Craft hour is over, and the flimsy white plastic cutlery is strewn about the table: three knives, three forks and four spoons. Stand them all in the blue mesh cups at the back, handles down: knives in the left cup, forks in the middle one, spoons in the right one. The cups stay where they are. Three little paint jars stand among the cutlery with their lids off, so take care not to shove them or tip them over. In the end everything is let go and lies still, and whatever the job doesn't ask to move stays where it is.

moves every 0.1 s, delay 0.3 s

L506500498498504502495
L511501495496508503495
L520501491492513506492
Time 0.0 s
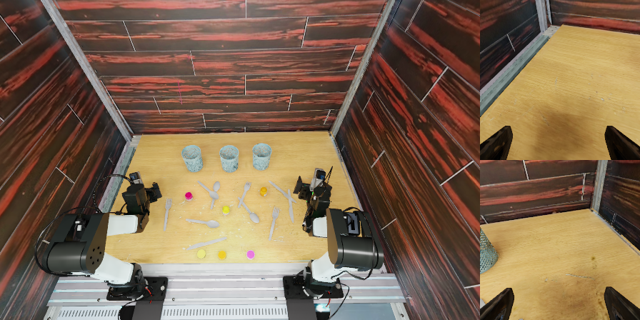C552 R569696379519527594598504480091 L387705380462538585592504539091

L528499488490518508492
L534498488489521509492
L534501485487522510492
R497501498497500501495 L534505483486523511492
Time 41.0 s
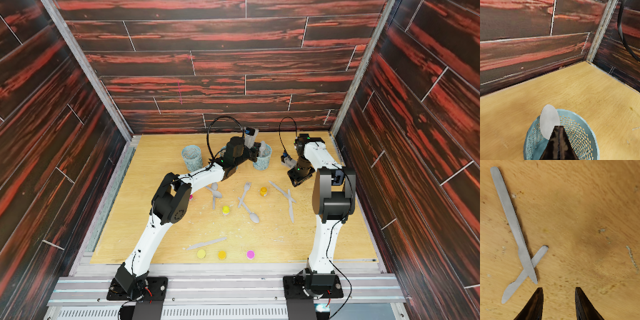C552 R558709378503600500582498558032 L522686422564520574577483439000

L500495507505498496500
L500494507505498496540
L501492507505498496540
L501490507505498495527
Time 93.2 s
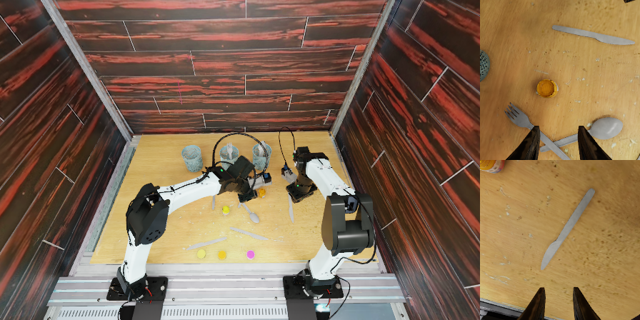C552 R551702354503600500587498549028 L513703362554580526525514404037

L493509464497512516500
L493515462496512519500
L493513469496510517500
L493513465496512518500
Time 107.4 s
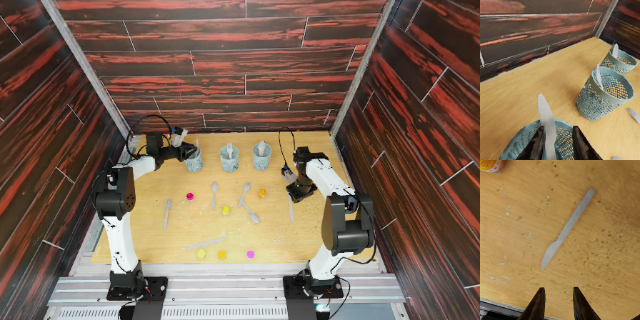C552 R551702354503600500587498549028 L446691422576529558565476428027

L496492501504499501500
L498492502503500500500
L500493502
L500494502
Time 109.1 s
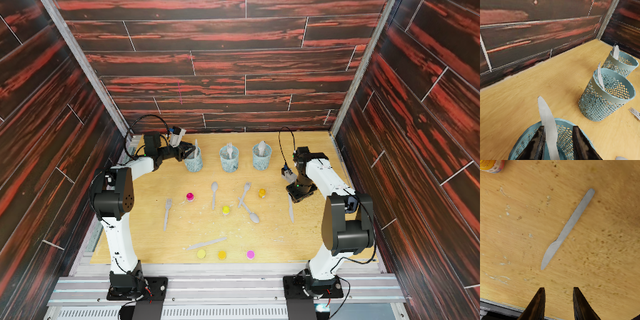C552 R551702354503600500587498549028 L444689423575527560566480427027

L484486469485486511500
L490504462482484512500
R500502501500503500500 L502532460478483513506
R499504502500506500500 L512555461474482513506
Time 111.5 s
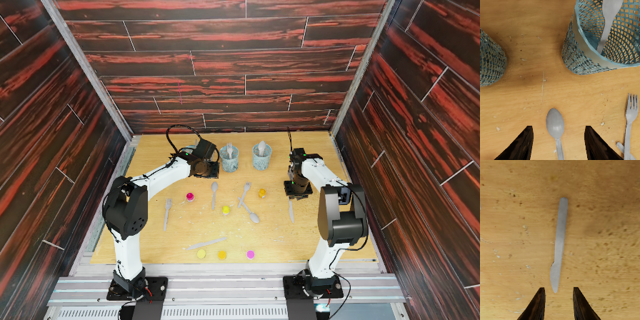C552 R550709359503600499600497506028 L466703393514584552599490489051

R500506503500509499500 L496531484486490513500
R500505503500508500500 L494530483487491513500
R500504503500506500500 L491528484489493511500
R500504502500503499500 L489527485491495510500
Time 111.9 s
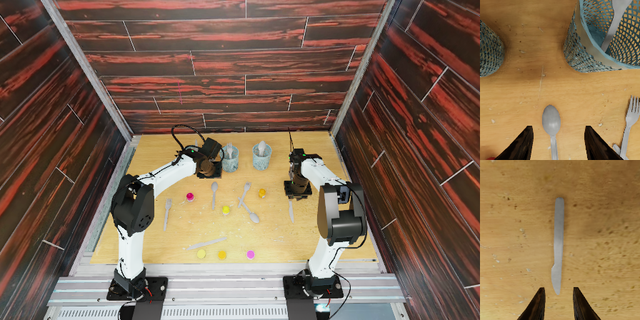C552 R550710359503600498600497500028 L467705393508588547600493496051

R500504502 L488525488493496509500
R500503502 L490524490494497509500
R500503502 L490523491494497509500
R500503502 L491523491494497508500
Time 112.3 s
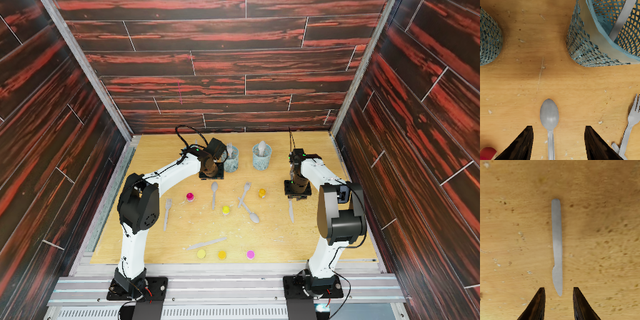C552 R550710360503600498600497496028 L468707391504590542600496500051

R499502501 L492520492495498507500
L495513494497499505500
L497505497
L499502498
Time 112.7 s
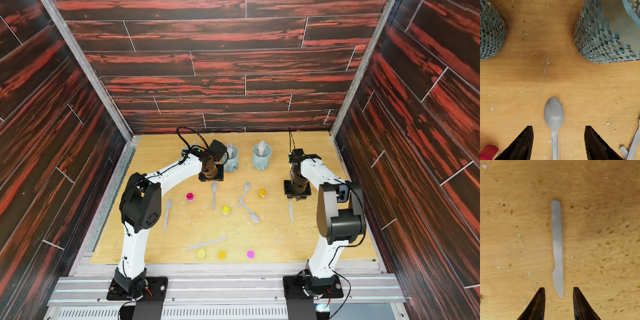C552 R550711360503600497600497495028 L466710389499592539600500502051

L499502499
hold
hold
hold
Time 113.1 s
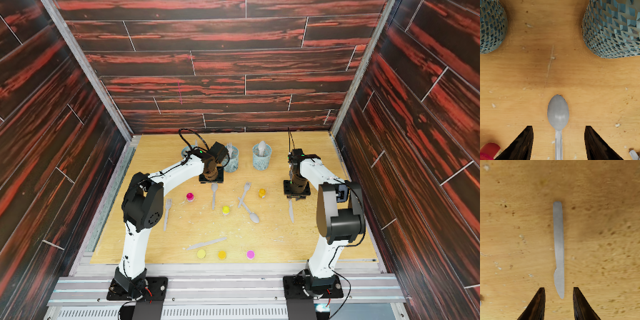C552 R549711360503600498600497495028 L465712388495592538600504503051

hold
hold
hold
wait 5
R501508500 L500511501
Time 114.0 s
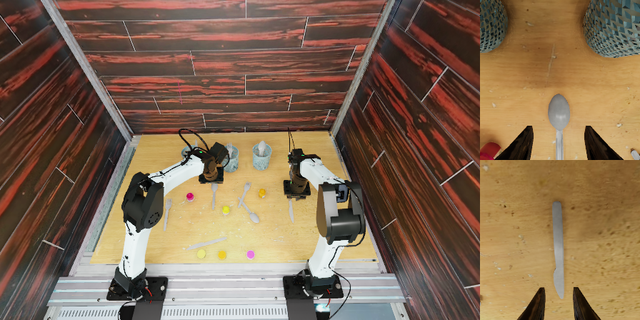C552 R550711360503600498600497495028 L465712388495592538600504503051

R501516499500499500500 L499521501500499499500
R501522499 L499529501
R501525500500497500500 L500530503501498499500
R500524503 L503521505502498498500
R500522505502497501500 L504512507503498498500
R500519505502497501500 L503505508503498498500
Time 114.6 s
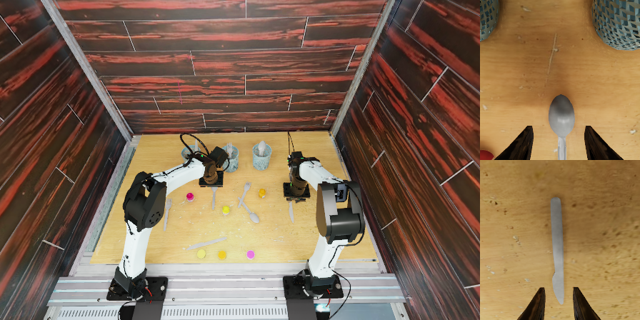C552 R550716359503600497600497495028 L464720387494593536600505503051

R500517505 L503504506503499498500
R499511504 L501505504
R499507503 L500504502
R499504502500498500495 L499504501500499500495
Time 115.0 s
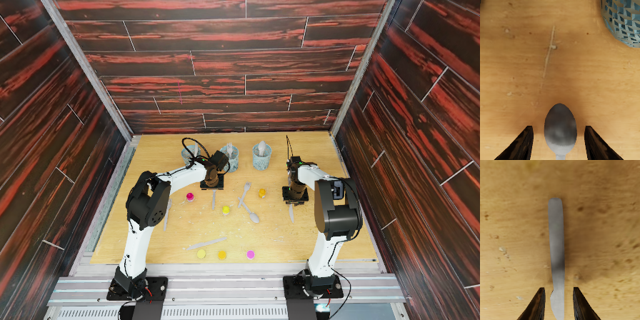C552 R550722359503600497600497496028 L464724388495593537600504504051

R500504502500498500495 L498504500499499500495
R500504502500499500492 L498504499499499500492
R500504501500499500492 L498504499499499501492
R500504501500499500492 L498504498499499501492
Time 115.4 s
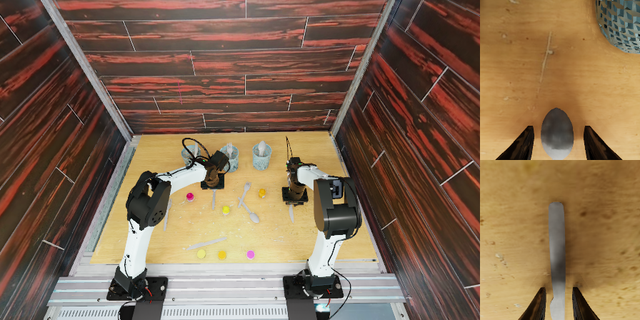C552 R550723360503600498600497496026 L465724389496592539600503504048

R500504500500499501492 L497503498499499501492
R500504499499499500493 L497503498499499501492
R500503499499499500495 L497503498499499501492
R499503498499500501495 L498503497499500501492
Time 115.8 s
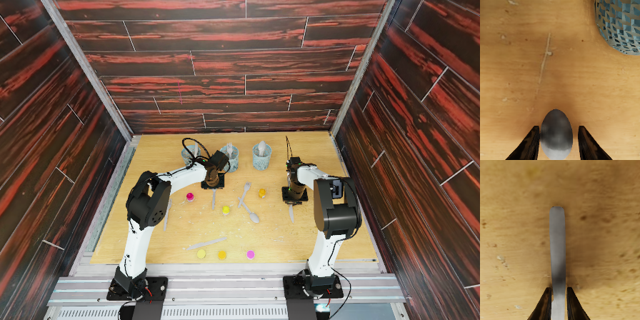C552 R550723360503600498600497497014 L465724389496592539600503504037

R500503498499500501495 L498503497499500501492
R499503498499500501495 L498503497499500501495
R499503498499500500506 L498503497498500501495
R499503498 L498493498498500501506
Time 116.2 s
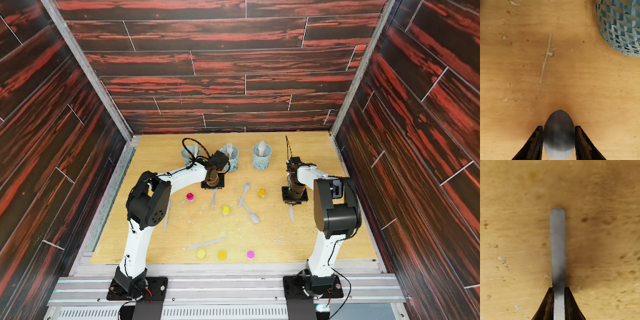C552 R550723360503600499600497498011 L465724389496592539600503505031

R499504498 L499484499
R500504498 L500482500
R500503498 L502476502
R500503498 L504471506503500498500
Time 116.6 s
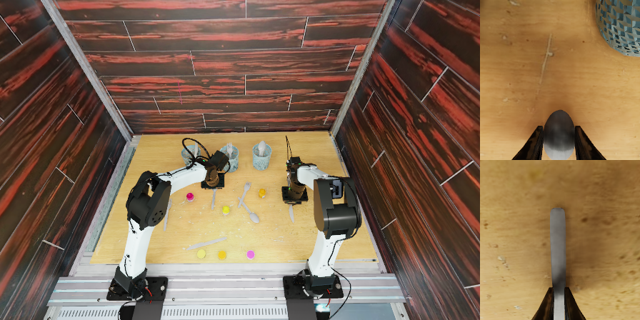C552 R550723360503600499600497498011 L465724389495592539600503505031

R499503498 L506467508504500497500
R499503498 L507466509505500497500
R499503498 L508464510506500496500
R500503498 L508464511506500496500
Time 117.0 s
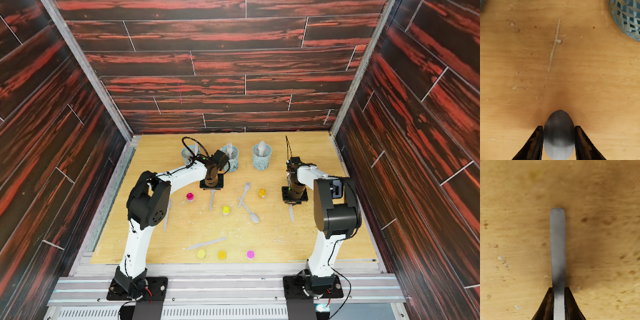C552 R550723360503600499600497498011 L463724386492594534600507505031

R500504498 L507464511506500496500
R500504498 L507462512507500495500
R500503498 L507463512507500495500
R500503498 L507466511507500495500
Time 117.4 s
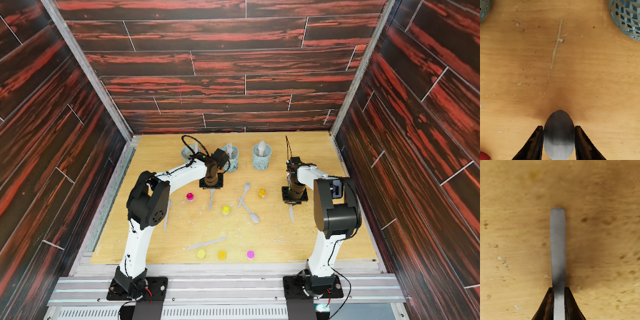C552 R550723360503600499600497498011 L463721385491594532600508505031

R500503498 L508466511508501495500
R499503498 L509467512508501495500
R499503498 L509468512508501495500
R500503498 L508468512508501495500
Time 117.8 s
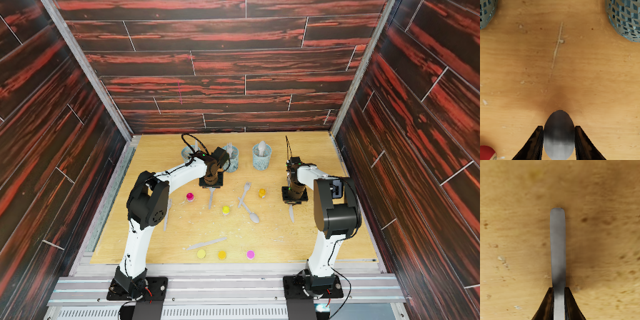C552 R550723360503600499600497498011 L463720385490594531600509505031

R500503498 L508467512508500495500
R500504498 L508470511508500495500
R499503498 L506475508506501496500
R500503498 L503485505504500497500
R500503498 L501496503
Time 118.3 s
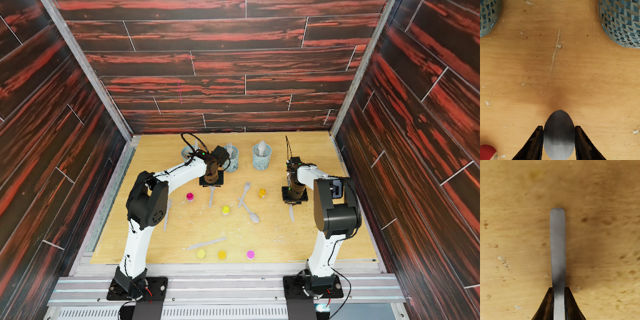C552 R550723360503600499600497498011 L464717387492594534600507505031

R500503498 L501504500
R500503498 L501505500
R500503498 L501505500
R499503498 L500505500
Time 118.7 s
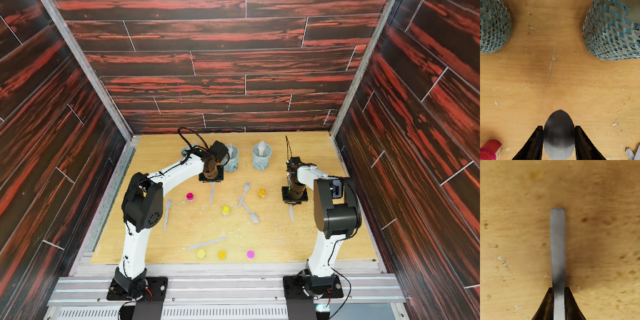C552 R550723360503600499600497498011 L465711389495592538600503505031

R499503498 L500505499
R500503498 L500505499
R500503498 L499505498
R500504498 L499505498
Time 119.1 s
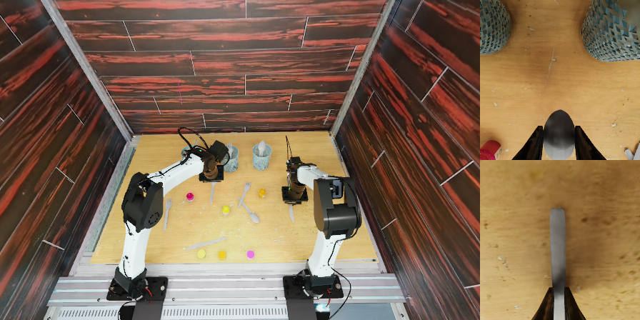C552 R550723360503600499600497498011 L465710389495592539600503505031

R499503498 L499505498
R500503498 L499505498
R500503498 L499505498
R500503498 L499504498
R499503498 L500504499
R499503498 L500503499
R500504498 L500502500
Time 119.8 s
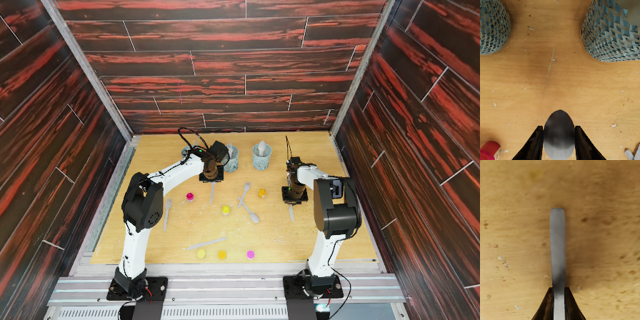C552 R550723360503600499600497498011 L465711389495592539600503505031

R500503498 L504492502
R500504498 L508482505
R500503498 L514469510505502498500
R500503498 L518460512510504495500
R499503498 L517464508511505495500
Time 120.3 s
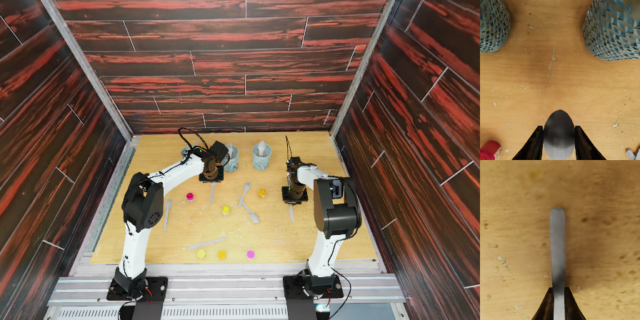C552 R550723360503600499600497498011 L465711389495592538600503505031

R499504498 L520456511515506494500
R500504498 L524444516520507491500
R500503498 L522441517520506491500
R500503498 L522439518523507490500
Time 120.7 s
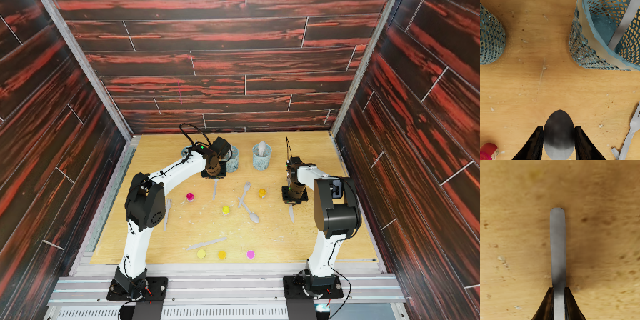C552 R550723360503600499600497498011 L469706392498591542600501503031

R500503498 L521442518525508489500
R500503498 L522443519527509489500
R500504498 L524441520529509488500
R499503498 L527438522530509486500
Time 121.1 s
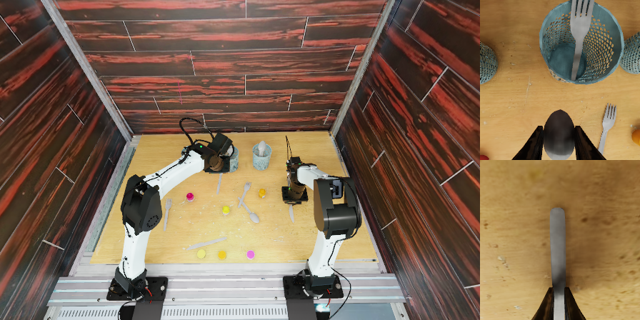C552 R550723360503600499600497498011 L476696396508584554600493496031

R499503498 L528436522531509486500
R500503498 L528433522531509485500
R500503498 L529431521532510485500
R500502498 L530430520532511484500
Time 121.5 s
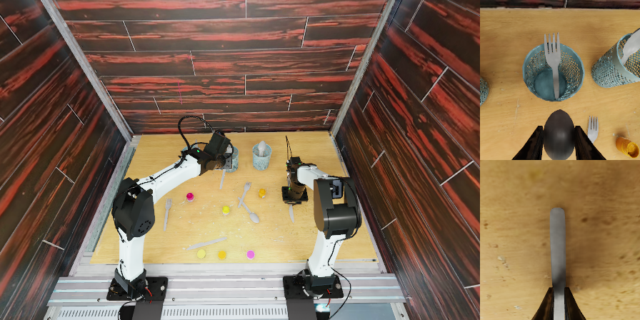C552 R550723360503600499600497498011 L482688400520570568598486486031

R499501498 L532428520532511484500
R499500498499503501500 L534427521533511483500
R500498498499505501500 L535427522533511483500
R500496498499509501500 L536433522532511484506
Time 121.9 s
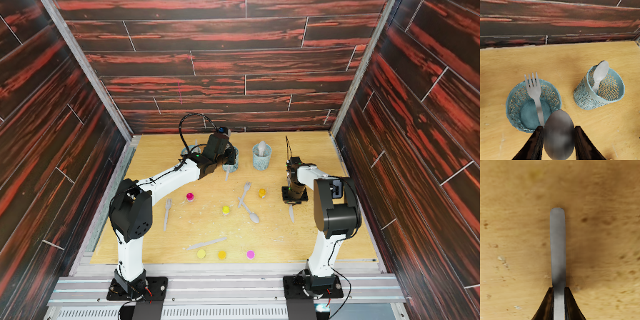C552 R550723360503600499600497498011 L489678407532551580595481474031

R499494498499513500500 L537441523530511486500
R499494498499511500500 L529453517523509489506
R500500500500500500500 L500500500500500500506
R500500500500500500500 L500500500500500500500
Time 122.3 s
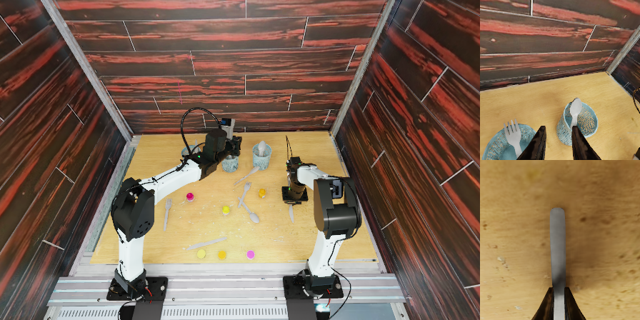C552 R550723360503600499600497495011 L498664414544525586589477461025

L499499500500500500506
L501487501503500498500
L501485501504500497506
L502485501504500497500
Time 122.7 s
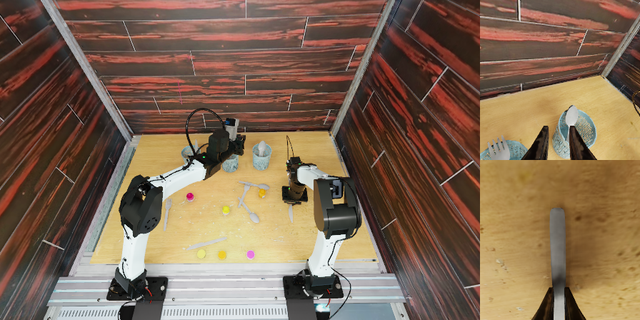C552 R550723360503600499600497492011 L501666416547521585588478457020

L502485501503500497506
L502485502504500497500
L501485501503500497506
L501485502503500497500
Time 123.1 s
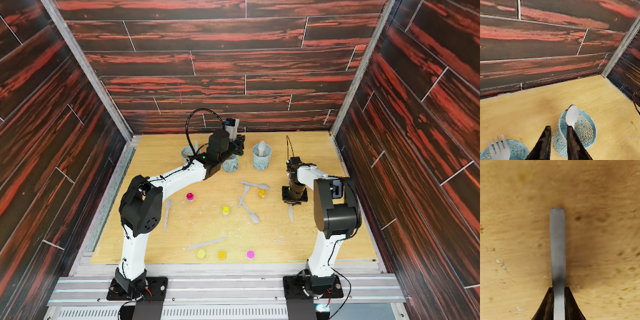C552 R550723360503600499600497492011 L501666416547522585588478457015

L501487501503500498506
L501488501503500498500
L501491500502500499506
L500494500
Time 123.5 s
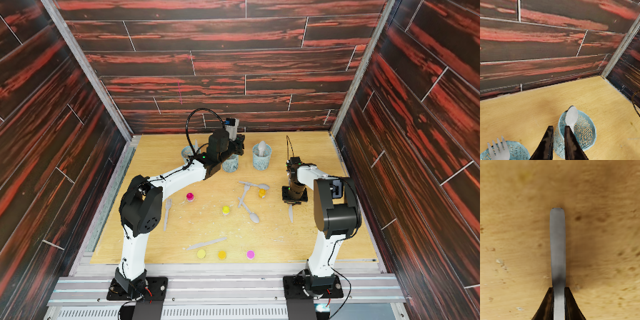C552 R550723360503600499600497492011 L501665416547520586587477457011

L500496500500500500506
hold
L500500499500500500506
R499497498499504500500 L500502499
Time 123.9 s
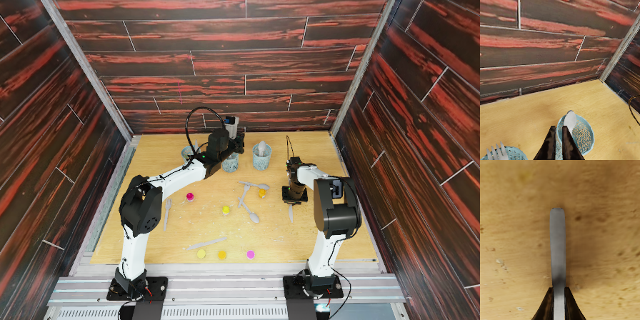C552 R550723360503600499600497492011 L501662417548518586587477457006

R499493497498507500500 L499502499499500500506
R499491497498513500500 L499502499
R500490498499518500500 L499502499499500500506
R500488500499521500500 L499502499
